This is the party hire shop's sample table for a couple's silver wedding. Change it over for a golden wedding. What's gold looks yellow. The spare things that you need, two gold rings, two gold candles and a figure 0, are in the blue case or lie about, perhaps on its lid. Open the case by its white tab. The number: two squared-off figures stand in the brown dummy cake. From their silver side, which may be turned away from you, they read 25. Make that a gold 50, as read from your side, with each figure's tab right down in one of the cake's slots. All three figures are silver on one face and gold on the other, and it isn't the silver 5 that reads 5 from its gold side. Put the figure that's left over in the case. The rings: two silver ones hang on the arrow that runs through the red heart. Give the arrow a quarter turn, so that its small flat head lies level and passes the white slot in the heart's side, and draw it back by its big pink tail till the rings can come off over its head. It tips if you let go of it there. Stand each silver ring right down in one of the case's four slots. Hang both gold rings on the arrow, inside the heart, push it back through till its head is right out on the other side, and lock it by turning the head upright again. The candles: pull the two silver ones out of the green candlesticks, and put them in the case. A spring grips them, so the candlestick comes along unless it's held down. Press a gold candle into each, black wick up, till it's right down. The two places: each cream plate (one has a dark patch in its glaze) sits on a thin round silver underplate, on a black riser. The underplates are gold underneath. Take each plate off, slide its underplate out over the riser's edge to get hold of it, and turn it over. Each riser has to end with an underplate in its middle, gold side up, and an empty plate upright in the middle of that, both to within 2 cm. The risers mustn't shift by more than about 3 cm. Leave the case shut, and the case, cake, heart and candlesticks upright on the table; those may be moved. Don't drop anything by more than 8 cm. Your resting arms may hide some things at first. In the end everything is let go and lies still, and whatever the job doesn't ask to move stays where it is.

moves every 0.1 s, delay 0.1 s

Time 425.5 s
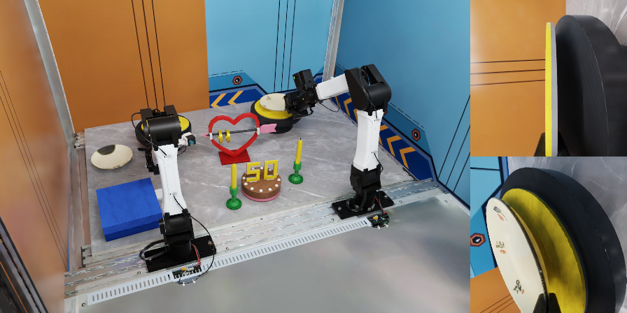C537 R550704597468566568528575440006 L435703558493516598501599484007

R501501499500500500512 L491496508
R504498503 L489496511
R511487495504503500500 L491496510
R516476485506503501500 L494495508
R520460479509503503500 L497506503493499499514
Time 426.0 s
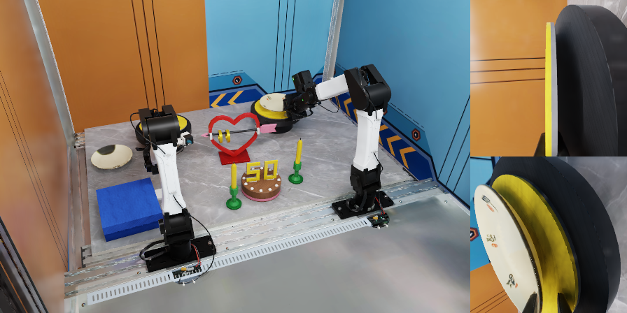C537 R549705594466567566530574440018 L433703560493515599502599485007

R520447478512503505500 L498516500484499498510
R517438483516503506500 L499523498477499496519
R516437486517504507500 L499522495474499496510
R515447488515504506500 L500520492469498496507
R514454490513504505500 L501521488465498496500
